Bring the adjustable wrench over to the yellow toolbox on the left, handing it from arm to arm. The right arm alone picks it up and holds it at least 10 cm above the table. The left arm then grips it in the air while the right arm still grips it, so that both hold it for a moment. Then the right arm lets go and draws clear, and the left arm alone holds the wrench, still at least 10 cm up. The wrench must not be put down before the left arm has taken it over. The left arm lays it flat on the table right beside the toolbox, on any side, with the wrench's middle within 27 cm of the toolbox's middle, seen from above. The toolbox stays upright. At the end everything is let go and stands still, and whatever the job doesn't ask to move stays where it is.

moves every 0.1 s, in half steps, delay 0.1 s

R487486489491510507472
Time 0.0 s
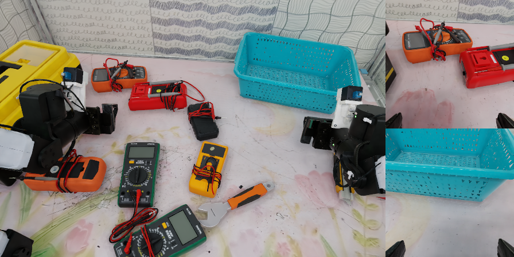C550 R587622361511541591599501488093 L442618368519541589598491483093

R474470478479518514472
R463458467472526521485
R465454463470534525500
R469486447460538526500
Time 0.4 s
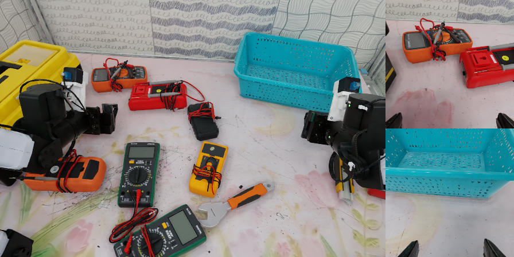C550 R580615359511546588598506484065 L442618368519541589598491483093

R470514432450542524500
R469522426448542525500
R471512426452544522500
R473508426456544522500
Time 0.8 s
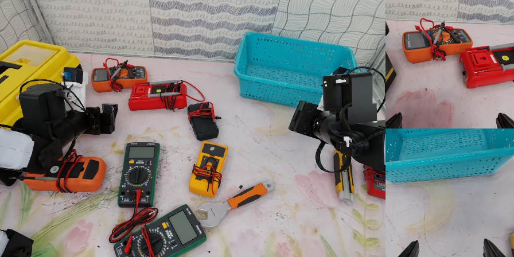C550 R571613353515564575594514469065 L442618368519541589598491483093

R471506424458546522500
R469514424456544520500
R469520424454544520500
R469522424453544518500
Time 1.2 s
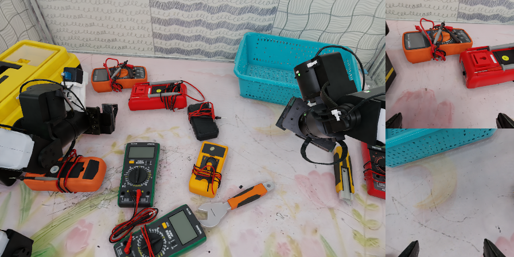C550 R563612345516579559585519451065 L442618368519541589598491483093

R467520425455544518500
R463520425458542520500
R461522423458540522500
R461524425458540522500
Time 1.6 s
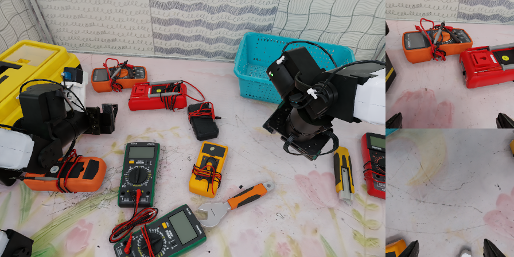C550 R555614337516590540573516434065 L442618368519541589598491483093

R457526427456538522500
R473518444467528515500
R475518448469526513500
R478516452471524511500
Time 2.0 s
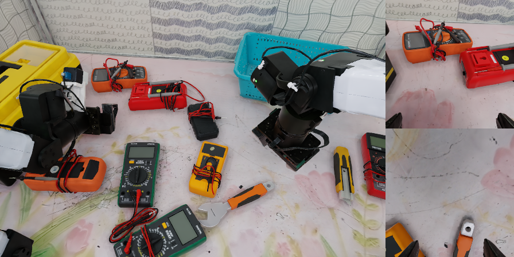C550 R548618330510597522561512422065 L442618368519541589598491483093

R474518456471524511500
R483512463478518506500
R489512467480516506500
R491510471482514504500
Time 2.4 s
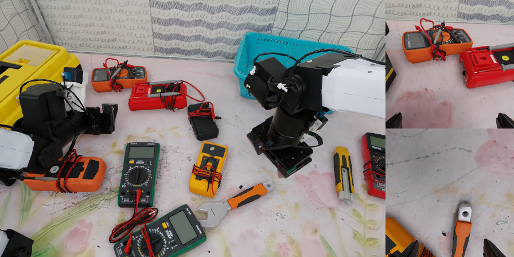C550 R544621326505599512553508415065 L442618368519541589598491483093

R493512470482512504500
R493514470482510502500
R493512470482510502500
R495514470482510502500
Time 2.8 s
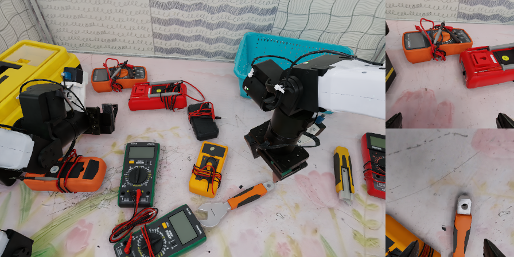C550 R542622325501600507548506412065 L442618368519541589598491483093

R495514470482510502500
R500510474484508499500
R504508478488504497500
R508506479490502495500
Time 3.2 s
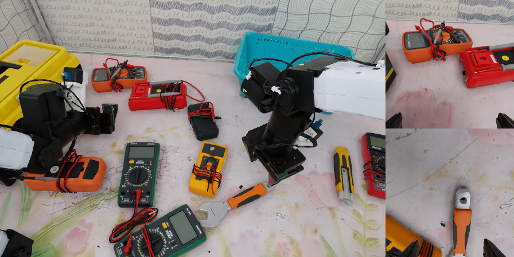C550 R540623323497600503545504411065 L442618368519541589598491483093

R508504481489502493500
R510504481489502493500
R510504481489502493500
R509500483492502495500
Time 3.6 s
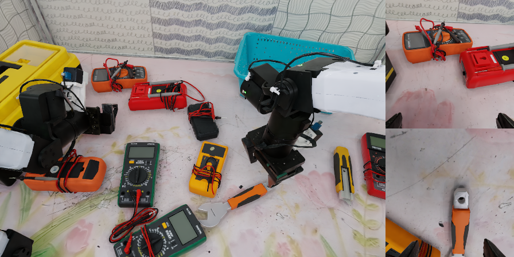C550 R540624322498600501544502410065 L442618368519541589598491483093

R505498490
R501498494
hold
hold
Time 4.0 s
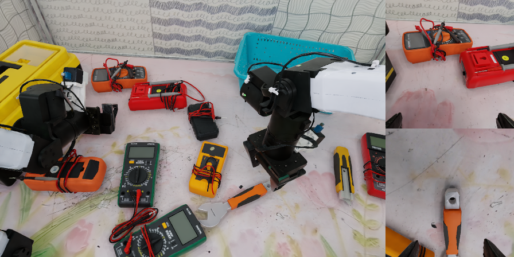C550 R541624320500600498544498410065 L442618368519541589598491483093

hold
hold
hold
R502524502502498500488
R504544502502498500489
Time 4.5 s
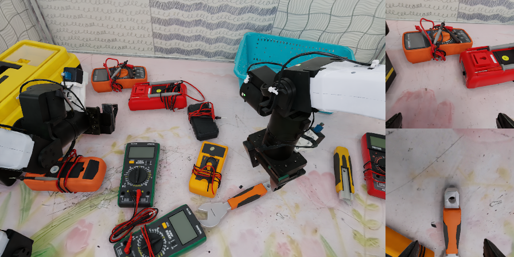C550 R541624321500600498543498410062 L442618368519541589598491483093

R504548500502498500494
R504550500
R501544506
R501540508506498501500
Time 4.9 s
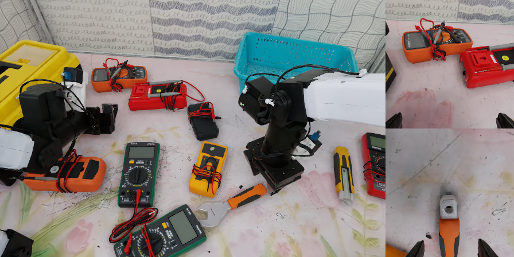C550 R541630320500600497543497410054 L442618368519541589598491483093

R501538506
R503532506
R503528506
R502528504
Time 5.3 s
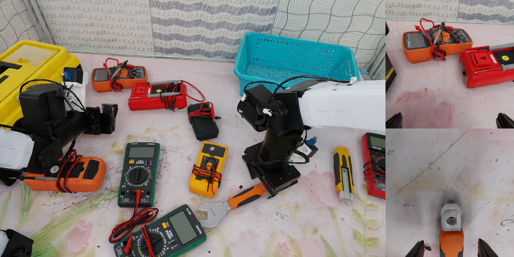C550 R541635320500600498543498410054 L442618368519541589598491483093

R504528502
R504528502
R504522502
R504516502
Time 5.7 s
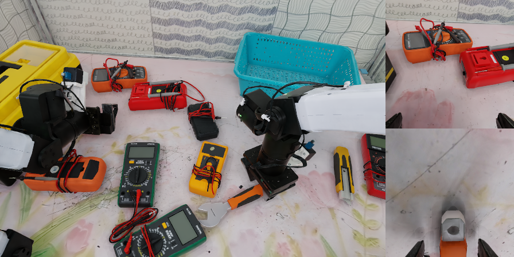C550 R541637320500600498543499410054 L442618368519541589598491483093

R506512499
R506510497
R508510497
R508510497
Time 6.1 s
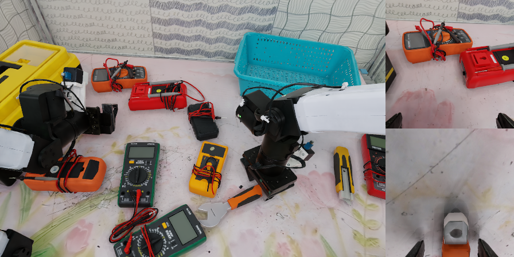C550 R541638321499600499543499410054 L442618368519541589598491483093

R506508497
R504504502
R502500504
hold
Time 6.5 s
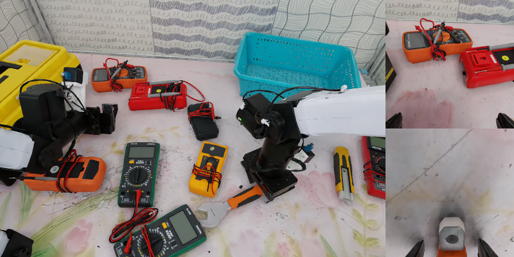C550 R541639320500600499544499410054 L442618368519541589598491483093

hold
hold
hold
R500500500500500500460
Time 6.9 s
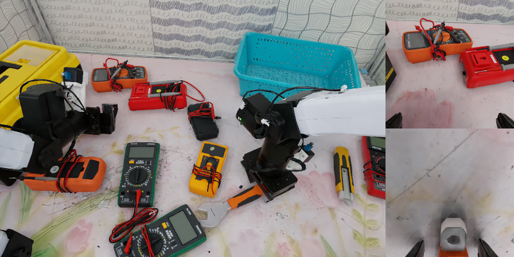C550 R541639320500600499545500411054 L442618368519541589598491483093

R500500500500500500460
R500500500500500500465
R500500500500500500475
R500500500500500500475
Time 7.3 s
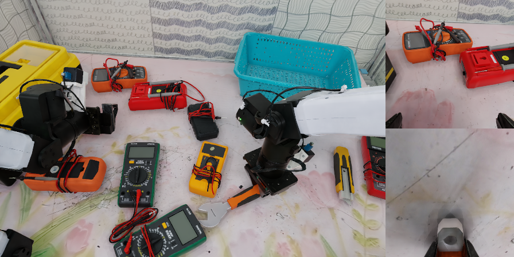C550 R541639320500600499545499411026 L442618368519541589598491483093

R500500500500500500475
R500474500 L509476493501504508472
R500448500 L519450486499510516472
R500414500 L532428481502514524485
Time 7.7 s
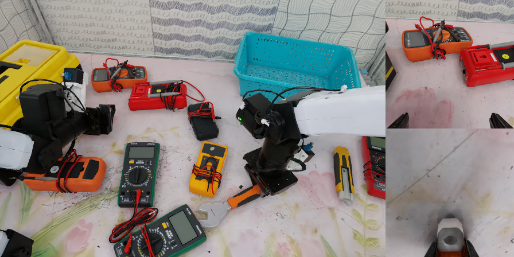C550 R542639320501600499545499411026 L442618367519542589598492483073

R494384503 L538414481504516528500
R485372511507496509490 L538438477498514528500
R483378510509490513490 L534464471493512529500
R484396505509486513490 L528478471492510527500
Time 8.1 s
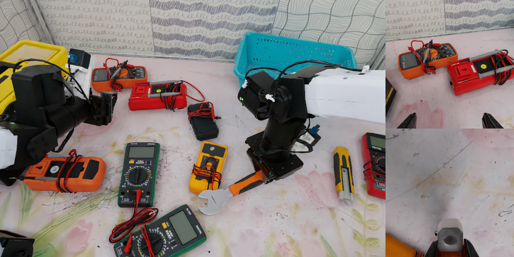C550 R541626323500600502545502411026 L449604365522540589597503474065

R471410513507482513490 L528476471494510525500
R456416528510480517490 L530468471498508524500
R445422539512480519490 L532462473500508522500
R436438546512478519490 L534460473502508522500
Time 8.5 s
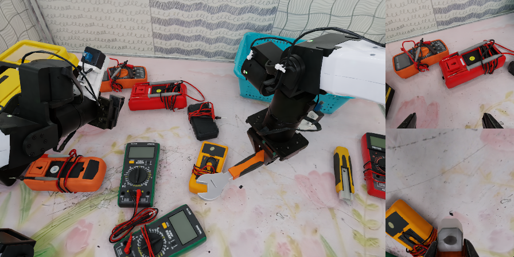C550 R538613327496600508551509415026 L455601360523546586594513468065

R428454547510476519490 L532462473502508522500
R426460549510476519490 L532466473502508522500
R423460555512478521490 L532468473502506522500
R419458561516478521490 L534468471502506522500
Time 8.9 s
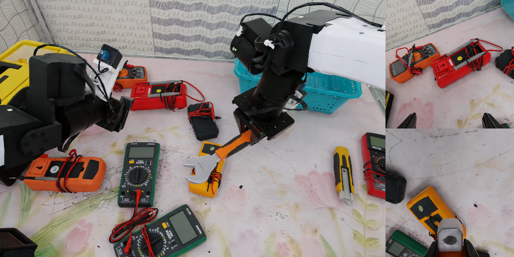C550 R530608335490599513559516421026 L462597355524548584590522462065

R417460562516478523490 L534470473504506520500
R415462564516476523490 L534470471504506520500
R411464566518476524490 L532472471504506520500
R412464568518476526490 L532472473504506520500
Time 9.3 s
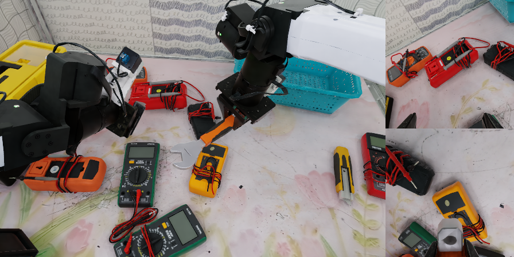C550 R521606344484597516565522427026 L469595350525550583585531456065

R408464568520476526490 L534476473504504520500
R408464570520476526490 L534482473504504522500
R410464568520478526490 L534488475502504522500
R426466551518482524490 L519490484501502516500
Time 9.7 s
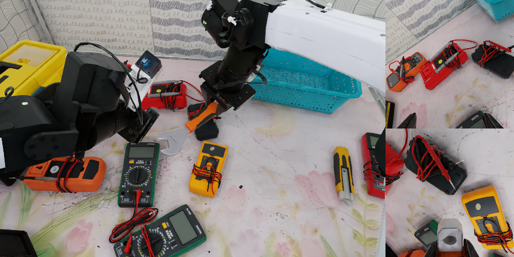C550 R512606354477595520569530435026 L476592345525551582579539452065

R433466542516484523490 L513488489503500514500
R439464538514484523490 L513488489503500512500
R435460540516484523490 L517488488503502512500
R441464535514486521490 L515488491503502510500
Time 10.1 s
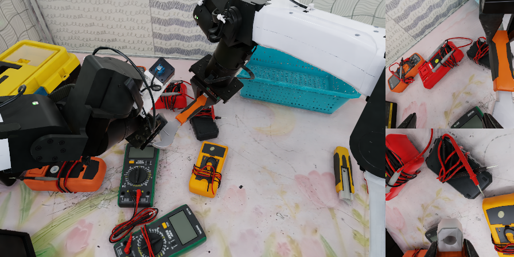C550 R506606360472593522572536440026 L479592342523553582575544450065

R446464529514488521490 L511488493503500508500
R448464527512488521490 L512488495503500506500
R450462524512490519490 L512488495503500506500
R450462526512490519490 L510488495
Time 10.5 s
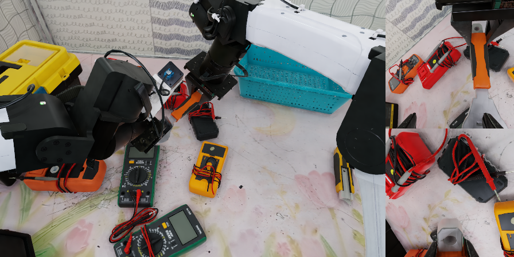C550 R503606363470592523573538443026 L481592341523553581572547449065

R452462522512490519490 L510486495502500504500
R455466518510490519490 L510486497
R459466514510490517490 L508486499
R461464513510492517490 L504488500
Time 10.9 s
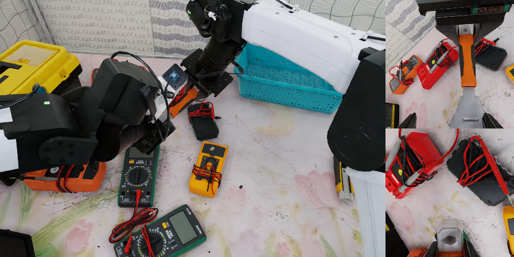C550 R501606366468592524573540445026 L483592340522554581571548449065

R463462511510494517490 L502488500
R465462509510494517490 L502488500
R465462509510494517490 L504488502
R465462509510494517490 L502494502
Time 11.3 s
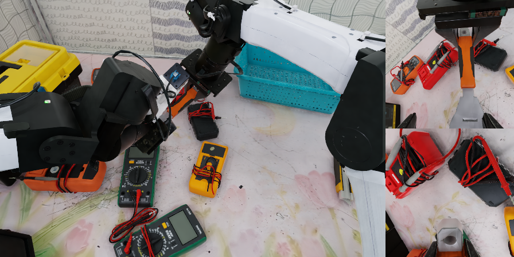C550 R501606366467591524574540446026 L483591340522553582571549449065

R469464511509494515490
R477472510507496511490
R489484507505498508490
R496496502
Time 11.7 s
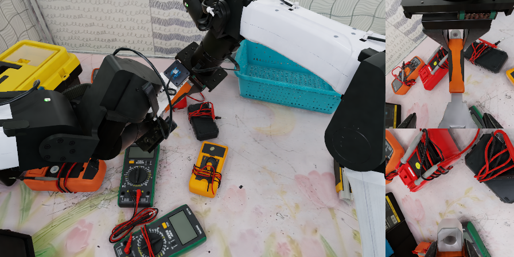C550 R497602367461588526572547449026 L483591340522553582572549450065

hold
R504504498
R506504497
R506504497
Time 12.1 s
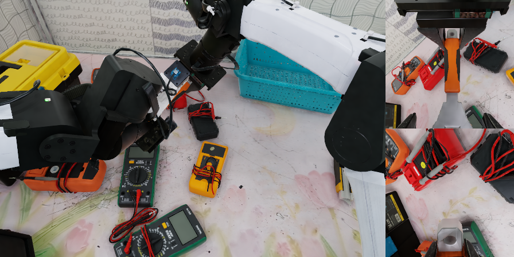C550 R496601368459587527572549450026 L483591340522553582571549450065

R506504497
R504502498
hold
R502496500
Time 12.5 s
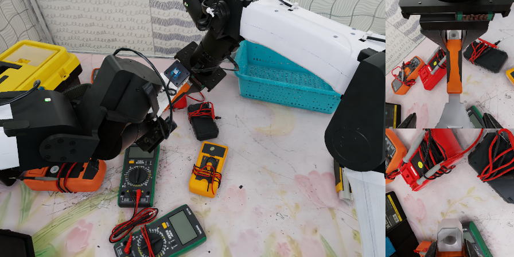C550 R496602367460588526572548449026 L483591340522553582571549450065

R502496500
R502496500
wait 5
L508516519500502502500
L513528537
L518536547
L514528543500502500500
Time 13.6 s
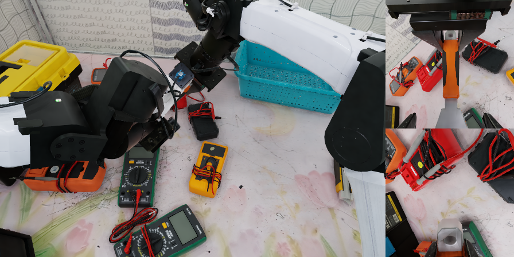C550 R496602367460588526572548449026 L485594342521554582570550449065

L515516535502504498495
L515510531502504496495
L513506529
L510506527
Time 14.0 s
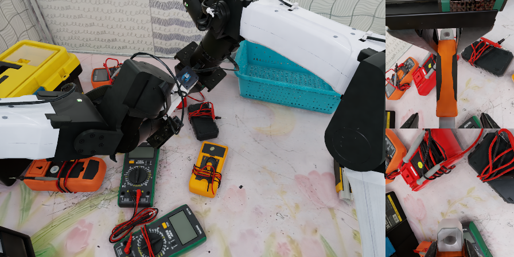C550 R496602367460588526572548449026 L486598347520555581570550448061

L510502523
L510498521504502496500
L508498521504502496493
L508500521504502496493
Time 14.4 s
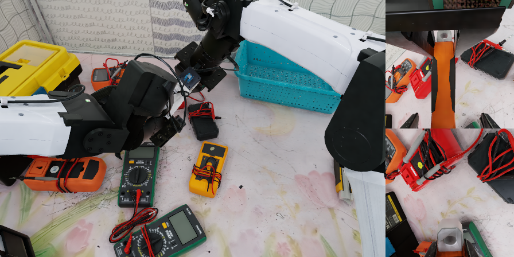C550 R496602367460588526572548449026 L487601350521556580570550448059

L506498522
L506496518
L503494514
L503492510
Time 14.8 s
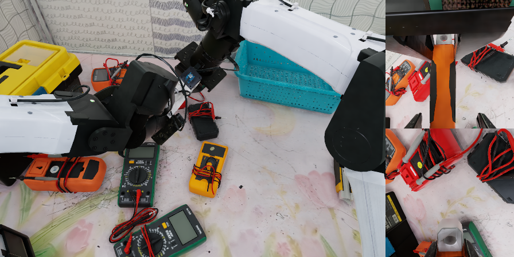C550 R496602367460588526572548449026 L488601351521555581570549448055

L503492510
L501494510
L501494510
L501494508
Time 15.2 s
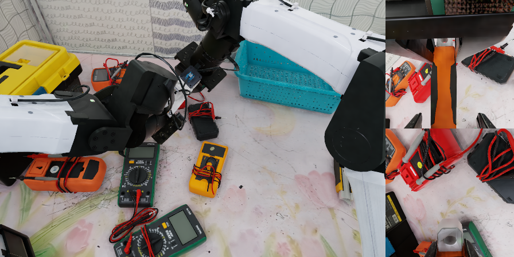C550 R496602367460588526572548449026 L488601352522555581570549448055

L502496504
L502496502
hold
hold
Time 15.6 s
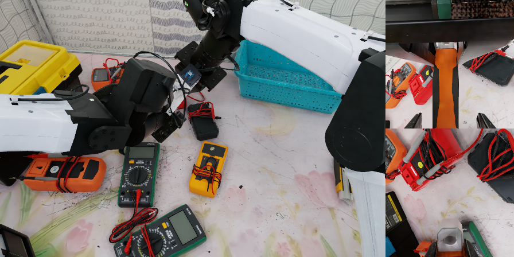C550 R496602367460588526572548449026 L488601352522554581570549448055

L500498500500498500460
L500498500500498500460
L500498500500498500465
L500498500500498500471
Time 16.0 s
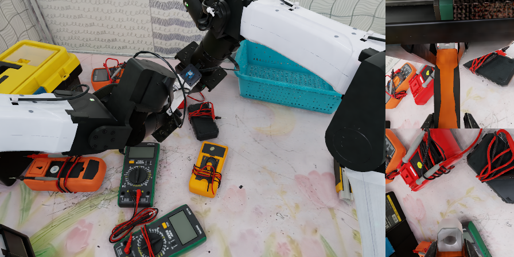C550 R497602367461588526572547450026 L488601353522554581570549448030

L500498500500498500471
L500498500500498500471
L498504498498498502479
L496504498498498502479
